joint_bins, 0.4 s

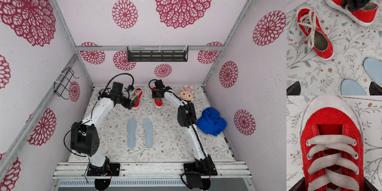R joints 23 149 134 -41 7 15, 589 -75 51, 56 9 -82, 13 -99 -3, 69. L joints -14 95 81 -40 16 21, 407 155 192, 48 -41 -78, -65 -76 0, 92. Camera -122 57 890, 64 0 -77, 0 -100 0

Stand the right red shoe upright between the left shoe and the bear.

128 128 128 128 128 128 79 128 128 128 128 128 128 254
